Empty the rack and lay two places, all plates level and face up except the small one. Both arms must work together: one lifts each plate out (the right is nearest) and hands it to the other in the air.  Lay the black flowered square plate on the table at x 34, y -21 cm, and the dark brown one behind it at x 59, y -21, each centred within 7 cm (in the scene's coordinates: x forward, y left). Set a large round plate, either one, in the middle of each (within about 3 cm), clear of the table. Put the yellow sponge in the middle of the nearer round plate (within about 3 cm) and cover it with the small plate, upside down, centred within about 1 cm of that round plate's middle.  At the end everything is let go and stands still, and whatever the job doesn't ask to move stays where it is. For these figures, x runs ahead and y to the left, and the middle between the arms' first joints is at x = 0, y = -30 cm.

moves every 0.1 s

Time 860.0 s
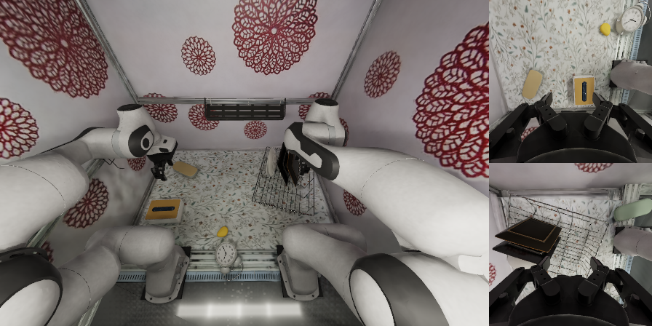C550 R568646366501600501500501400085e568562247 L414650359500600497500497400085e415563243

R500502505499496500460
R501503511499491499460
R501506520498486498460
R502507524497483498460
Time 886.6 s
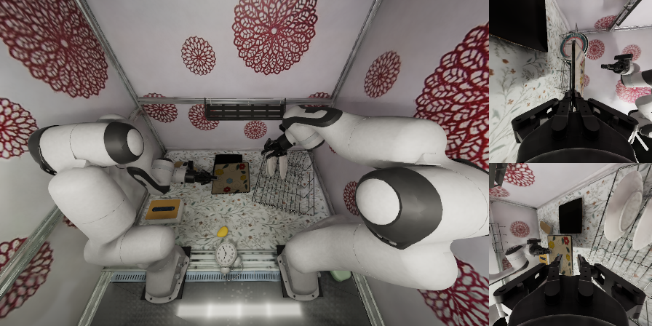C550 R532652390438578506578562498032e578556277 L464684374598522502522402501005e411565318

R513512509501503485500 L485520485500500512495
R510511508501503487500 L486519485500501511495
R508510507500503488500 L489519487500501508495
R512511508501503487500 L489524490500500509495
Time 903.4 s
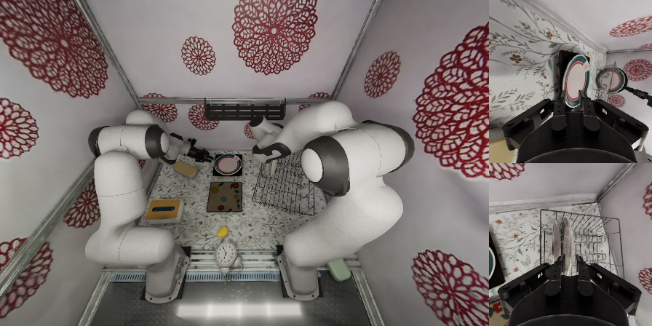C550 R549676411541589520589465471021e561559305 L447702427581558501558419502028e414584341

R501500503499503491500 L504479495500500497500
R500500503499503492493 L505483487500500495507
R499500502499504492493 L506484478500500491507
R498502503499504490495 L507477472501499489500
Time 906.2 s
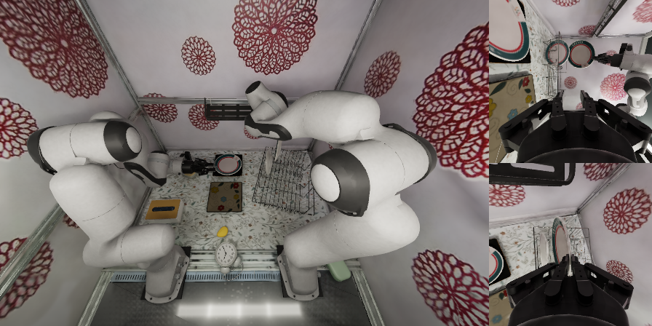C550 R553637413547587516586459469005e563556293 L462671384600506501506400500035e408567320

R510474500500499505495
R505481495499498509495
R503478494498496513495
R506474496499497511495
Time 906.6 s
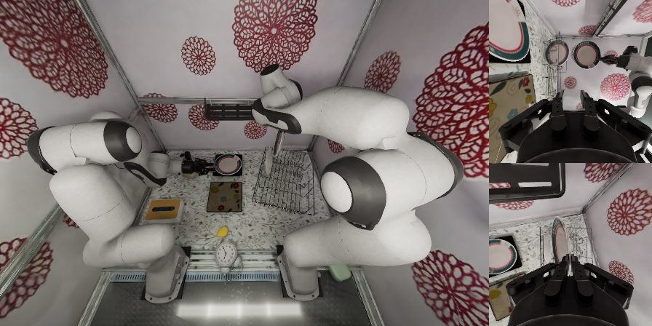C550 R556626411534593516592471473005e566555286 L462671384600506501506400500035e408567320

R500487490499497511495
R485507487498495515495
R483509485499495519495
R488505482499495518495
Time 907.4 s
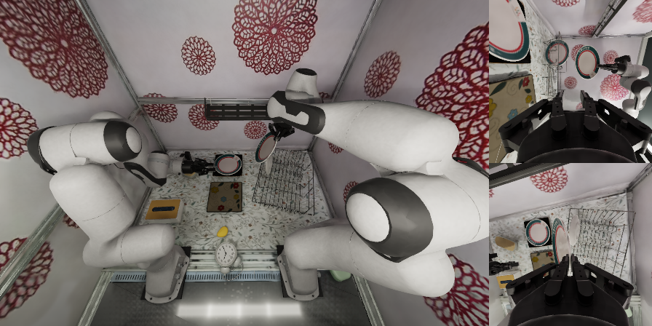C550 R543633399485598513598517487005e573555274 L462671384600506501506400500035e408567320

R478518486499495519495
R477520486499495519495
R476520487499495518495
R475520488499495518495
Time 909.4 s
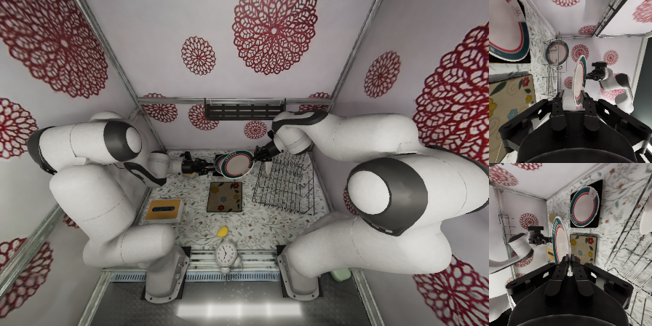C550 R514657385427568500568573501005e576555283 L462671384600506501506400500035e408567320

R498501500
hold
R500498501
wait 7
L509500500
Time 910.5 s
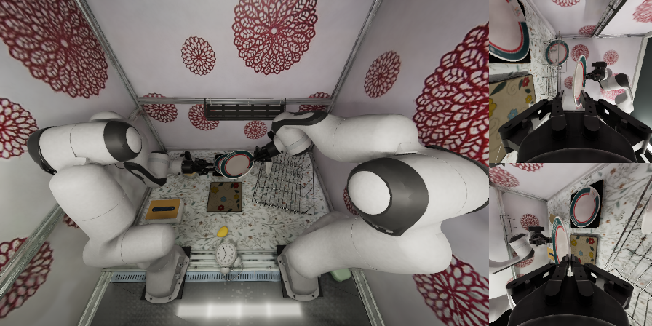C550 R514657385427568500568573501005e576555283 L462671384600506501506400500035e409567320

L518500500501500501500
L526501500
L526499501501500502500
L521498501500500502465
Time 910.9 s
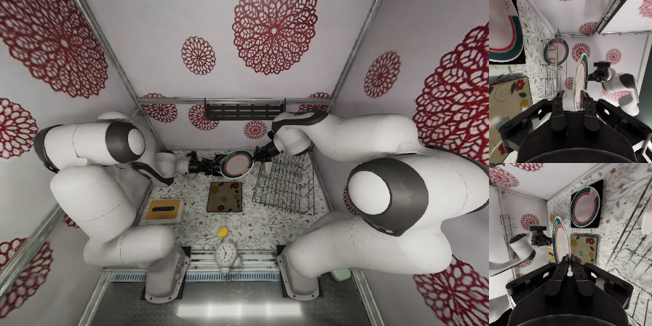C550 R514657385427568500568573501005e576555283 L472671385600507501507400499033e411566320

L517498501500500502465
L509499499500500501469
L502499499500500500478
L498499499500499500487
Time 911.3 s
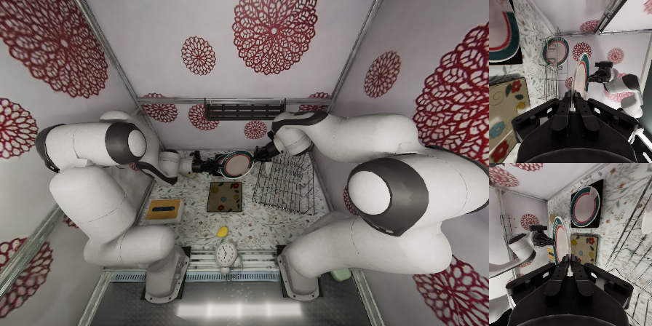C550 R514657385427568500568573501005e576555283 L475671385600508501508400499005e413566319

L499499499500500500495
R501499501500499500525 L499499500500500500495
R502499501500500500525 L499499500500500500495
R505496501500500500525
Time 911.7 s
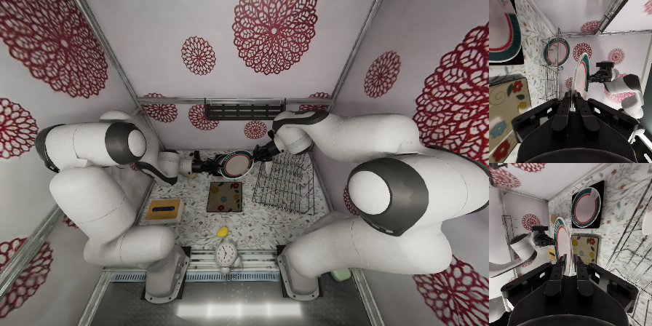C550 R514656385426567500567574501021e577555283 L475671385600509501509400499005e413566319

R508496499499500499515 L500498499
R517487498499499499506 L498501497500500501495
R525481500 L496504495500500503495
R519487499 L497503496
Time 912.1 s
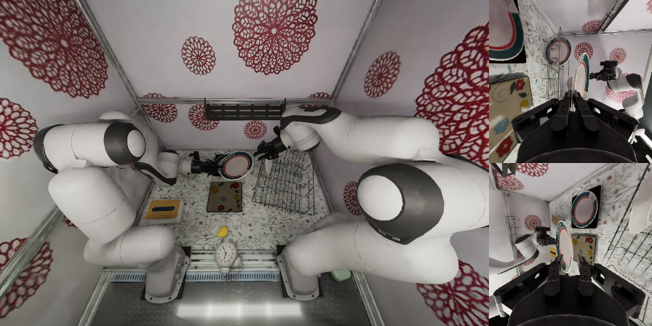C550 R521650385426567500567574501031e579556279 L474672384599511501511401499005e413565318

R513500504501502491500 L492509491500500506495
R511509511502504483500 L486517486500500510495
R510510515503506481500 L481523480500500514495
R508511512502505484500 L482521479500500513495
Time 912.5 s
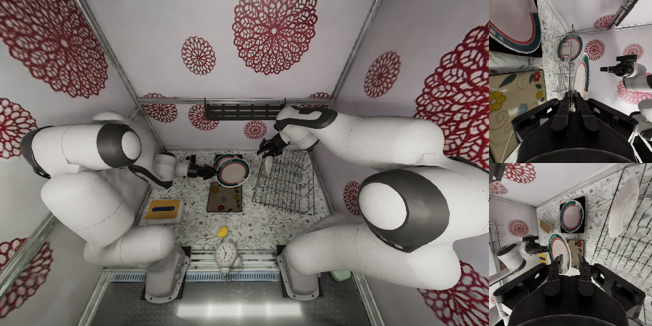C550 R526651390441580506580559499031e578556277 L468680378597526501526403499005e413563314

R505513508501503488500 L487517485499500510495
R504512509501503488500 L487518485499500510495
R506512512502504486500 L485522484500500512495
R505511511502504487500 L486520485500499511495
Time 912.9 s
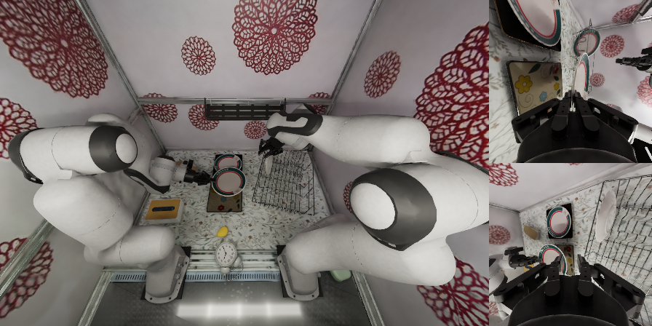C550 R528655393456589511589544495031e575555279 L462688371591541501541409500005e413561310

R502512510502503488500 L489520485500500509495
R506512512502504487500 L488526488500500509495
R505511511502504487500 L488527489499500508495
R504512512502504485500 L492525491499500505495
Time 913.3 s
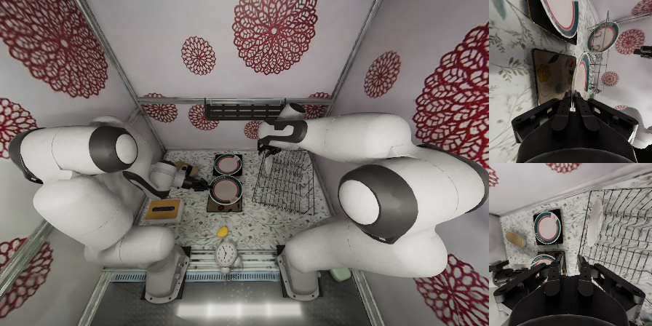C550 R530659398473595515595529491031e571555282 L457698365586552500552414501005e414561310

R507514514502505483500 L494523495500500505495
R507516516503505480500 L497515499501500503495
R505516517503505481500 L501505500
R506514517503506481500 L501498502
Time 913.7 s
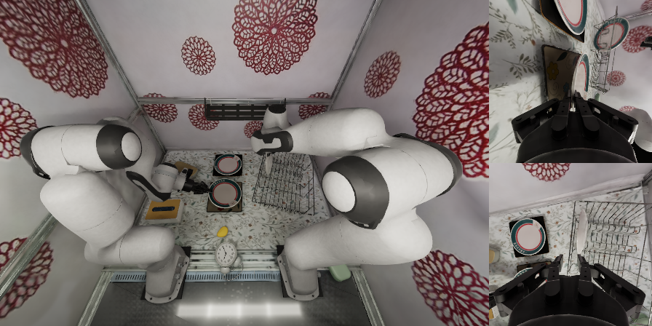C550 R533664404500598520599503483031e566555289 L456703364584555500555416500005e414563313

R507513516503505483500 L500499502
R503509510502503488500
R502508507501502491500
R503507507501502491500
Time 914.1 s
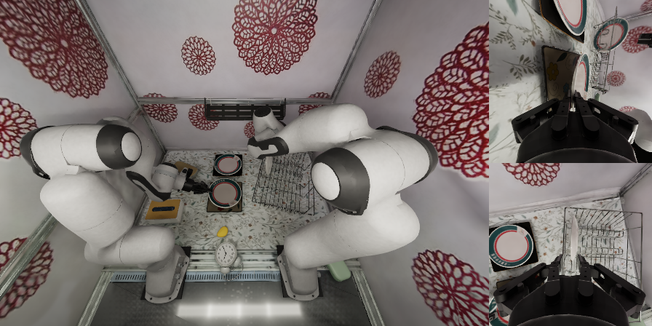C550 R535667408518596522597487478031e563556295 L456703364584555501555416500005e414563313

R502508509501502491500
R500508507501502493500
R500505504501501495500
R500505504501500495500
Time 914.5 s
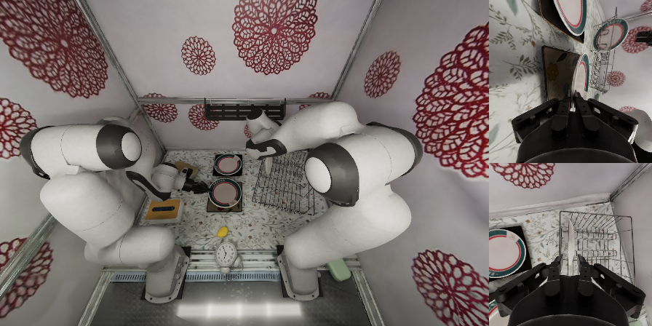C550 R536669410527593523594479475031e561557299 L456703365584555501555416500005e414563313

R500507505501501494500
R500507507501502493500
R498505504500500495500
R498503501
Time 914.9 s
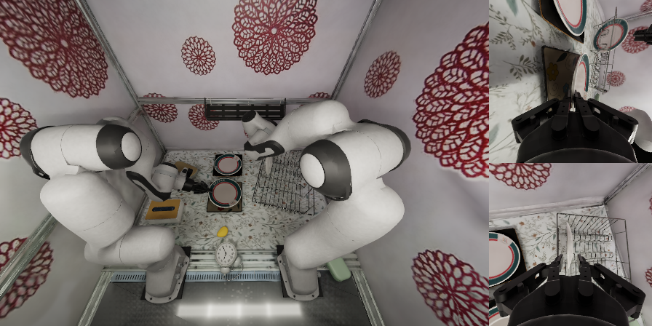C550 R536671412534591523592472473031e559558303 L456703365584555501555416500005e414563313

R498502499
R498502499
R498502499
R498502499
R499502500
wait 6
R503508502 L501509500499499501495
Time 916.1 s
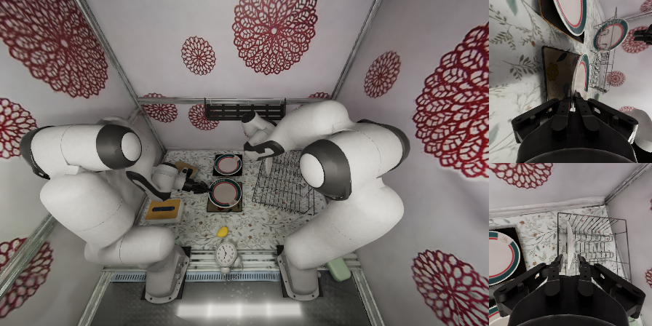C550 R536671412534591523592472474031e559558303 L456703365584555501555416500005e414563314

R505515504 L501518500
R508522506 L501521499
R508522506500499500500 L501517500
R507517505 L500507501
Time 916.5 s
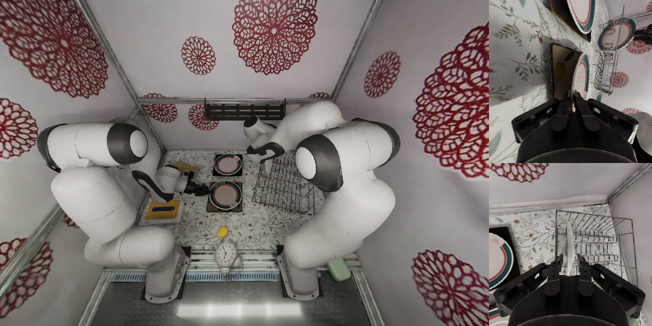C550 R539680414534591523592472475031e558560308 L456709364583555501555417501005e414566319

R505515504 L500503500
R503507502500501496495 L500504500500500502514
R502501500499503492495 L500507500500500503509
R501496499498505488491 L499505499500500506515
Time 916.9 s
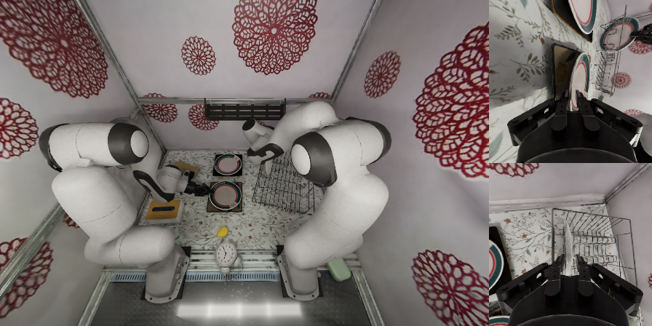C550 R541682414542588521589465473025e557562312 L456711365582557501557418501015e414566319

R500497499498505488495 L496502499500500507507
R502499500498505487487 L494497499500500508513
R503499500498505487491 L491495498500500509508
R501498501499503492482 L487502497500500506506
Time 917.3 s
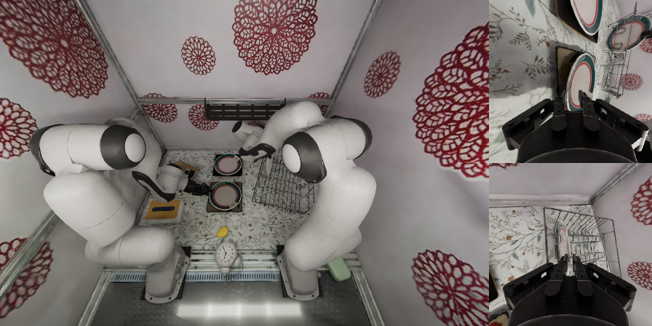C550 R542682414558580515580449468010e553564317 L454710365575566502566425501028e415563314

R498498501500501498488 L486506498
R501499499500500501491 L484499498499501496500
R501499499 L483486500499501492500
R500492498 L489471500499502498500
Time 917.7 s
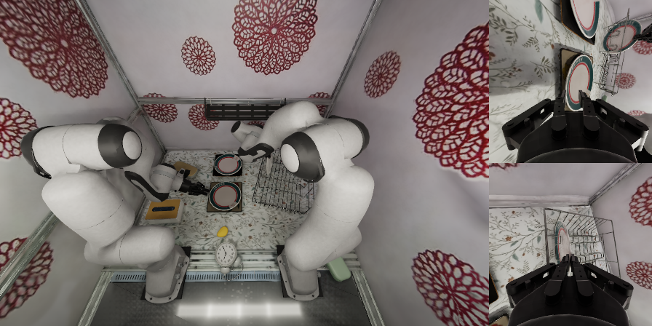C550 R542682415558580515580449468005e552565317 L448706365579561502561421501028e413562312

R500485498 L495467497499503505500
R501483499 L503473497499503507500
R501475499 L505479490497504511500
R500468499 L504484484496507516500
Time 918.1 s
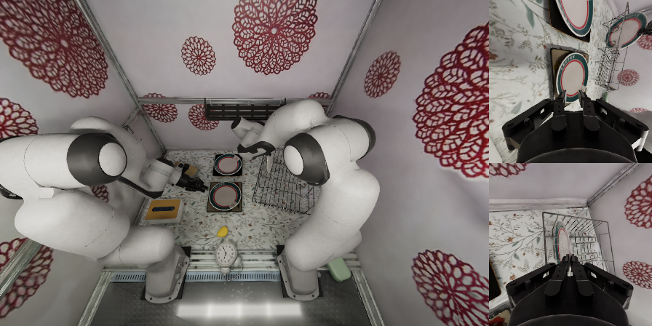C550 R542675415558580515580449468005e554563314 L449695363571570496570429499028e414557297

R500458499 L511486483497507516540
R500458498 L510496484497505513540
R500464498 L505511483496505512539
R500476499 L504507492498504508530
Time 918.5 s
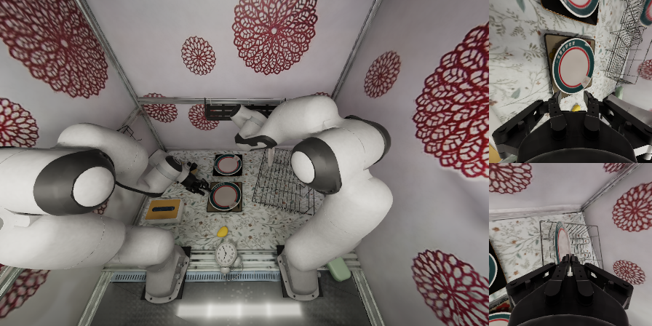C550 R542659415558580516580449468005e556560307 L453694357557581487581442496053e417555286

R500474499 L507502493499503508522
R500469499499501500496 L505503488498504510513
R500460500 L508504484498505513500
R500471500499501500496 L506502490499503508500
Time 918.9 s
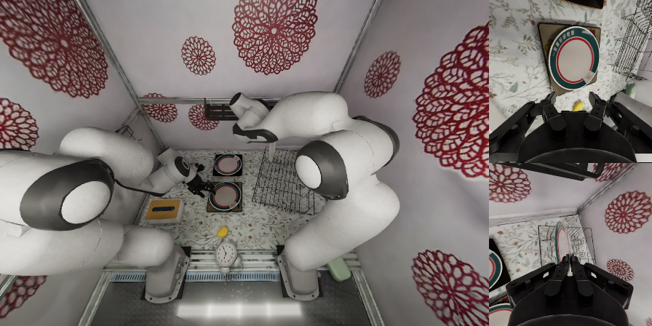C550 R542647415558580515580449468005e557559304 L457694352545587482588453493070e419555282

R501476493496506503496 L506504488498504510500
R501474487493511506496 L508506481497506514500
R500472490494509505496 L511504485498505513500
R500478490494508504496 L511504482499505511500
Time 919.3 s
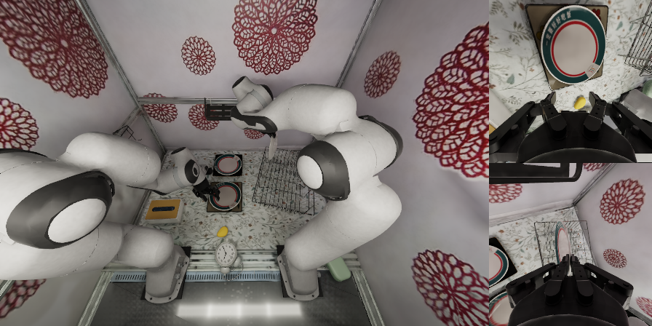C550 R542637411553585502579451462005e558559303 L461696345530593476593467487070e421555279

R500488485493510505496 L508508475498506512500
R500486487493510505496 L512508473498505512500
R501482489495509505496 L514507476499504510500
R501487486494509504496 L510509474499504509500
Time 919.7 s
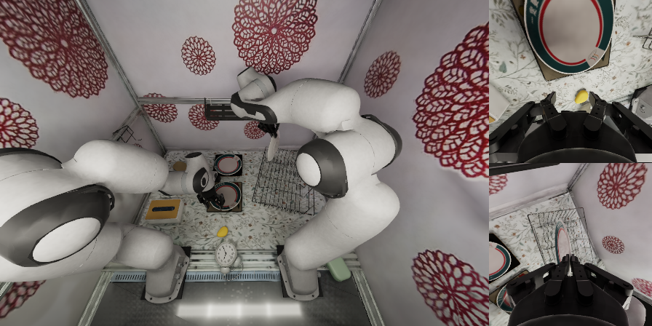C550 R543632405546588487576453455005e558559305 L466699334514595472596481482070e423555277

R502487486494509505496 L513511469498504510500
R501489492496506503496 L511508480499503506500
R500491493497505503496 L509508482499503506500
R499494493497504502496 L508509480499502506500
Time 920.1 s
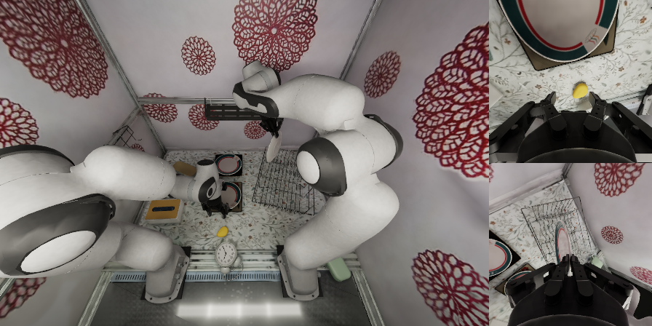C550 R543629402541589478574454451005e558559305 L470702324503595469597490478070e425556277

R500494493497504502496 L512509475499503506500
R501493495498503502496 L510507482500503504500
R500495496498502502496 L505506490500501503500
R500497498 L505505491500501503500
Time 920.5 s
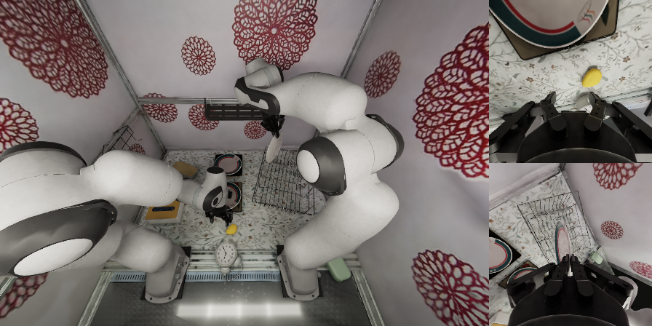C550 R544627400538589474573454449005e559559306 L473705317496595468597496475070e427556277

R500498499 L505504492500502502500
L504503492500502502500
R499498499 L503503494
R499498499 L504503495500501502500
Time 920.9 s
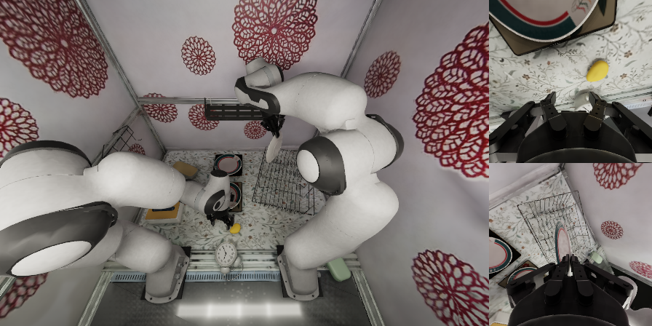C550 R543627400538589474573454449005e559559306 L475705313493594468597498474070e428556278

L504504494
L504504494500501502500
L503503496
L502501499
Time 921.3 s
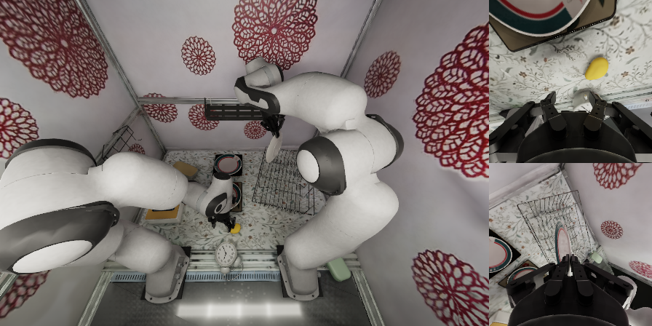C550 R543627400538589474573454449005e559559306 L476706311491594468596500473070e428556279

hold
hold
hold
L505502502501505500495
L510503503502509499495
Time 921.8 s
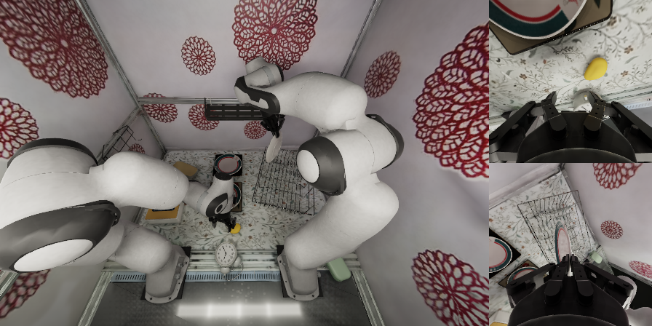C550 R543627400537589474573454449005e559559306 L477707312490595469595500469067e429556280

L517505503503514498500
L519506504505517497500
L520506505506518497500
L520505505505518497500
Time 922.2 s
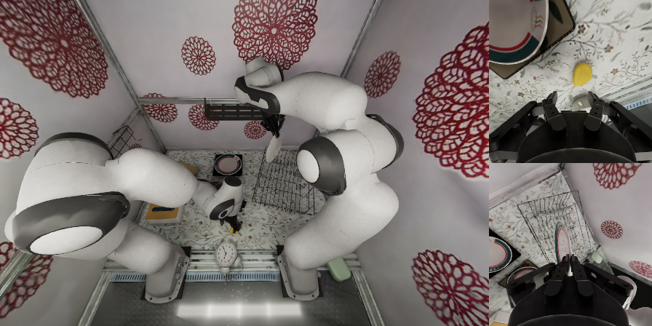C550 R543627400537589474573454449005e559559306 L485709313487597479584499446065e432557285

L520505505505518497500
L521506506505519497500
L516515504504514498500
L510523503502509499500
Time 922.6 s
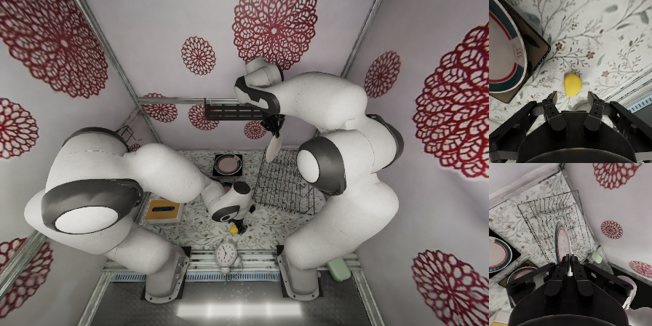C550 R543627400537589474573454449005e559559306 L492712315487598488569501428065e435559293

L504526502501504499500
L502522502
L501510501501500500465
L501503500500500500465
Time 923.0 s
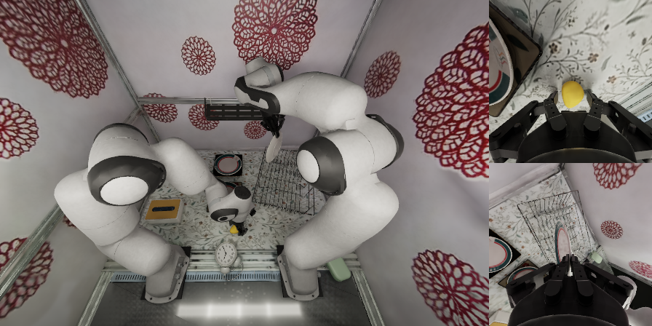C550 R543627400537589474573454449005e559559306 L493720315487598488568500427057e439563304

L501499501500500500469
L500499500500501500478
L500499500500501500487
L500499500500500500494
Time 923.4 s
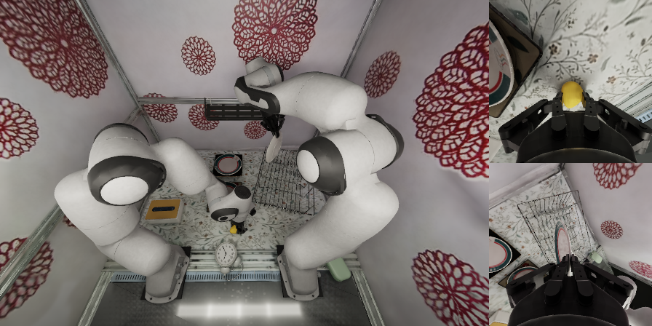C550 R543627400537589474573454449005e559559306 L493720315487598488568500426036e439563304

L500500500500500500494
L500500499500500500494
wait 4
L500495500
L500490500
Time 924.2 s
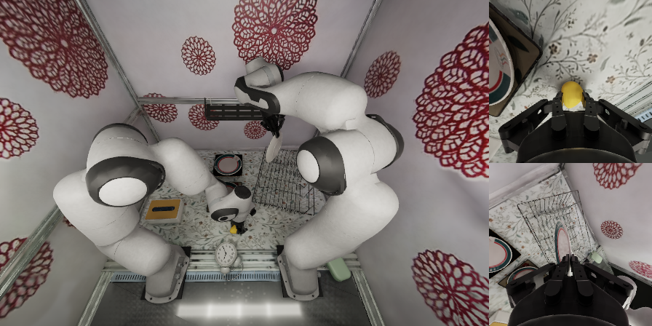C550 R543627400537589474573454449005e559559306 L493719315487598488568500427036e438562302

L499476500
L499466500
L499465500
L500471499
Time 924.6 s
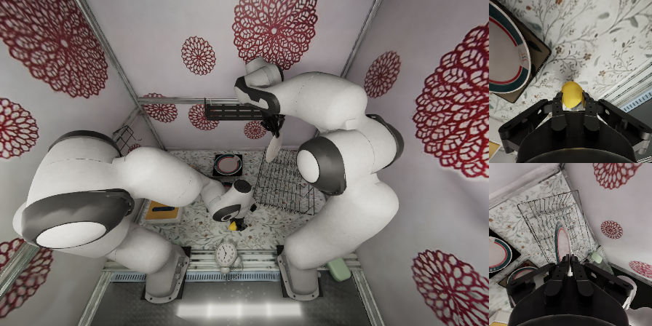C550 R543627400537589474573454449005e559559306 L493706315487599489568501427036e433557286

L500488499
L500497500
L500502500
hold
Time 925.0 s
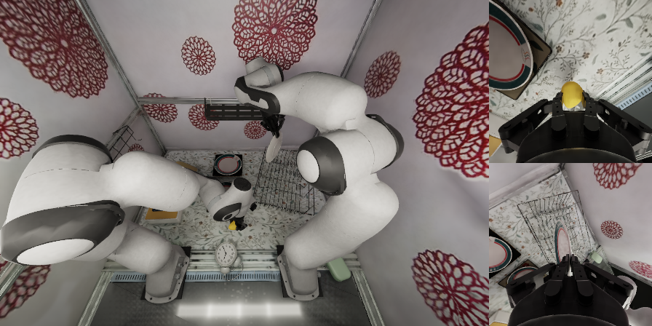C550 R543627400537589474573454449005e559559306 L492704315487598488568500427036e432557282

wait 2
L498501509500505500490
L495500517500510500490
L491500528500514500490
L488500533500517500490
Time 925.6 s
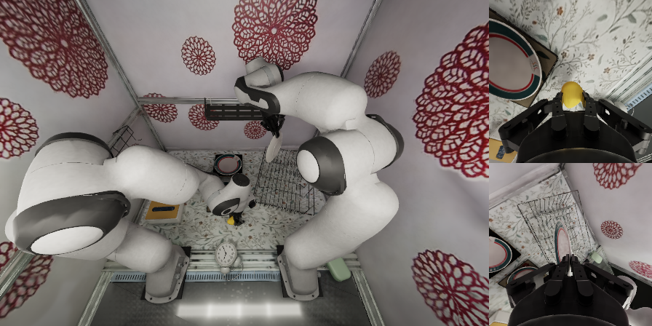C550 R543627400537589474573454449005e559559306 L490704323486599491555500416036e432557285

L492500522500511501490
L493500522500511501490
L492500525500516500490
L491500524500510500490
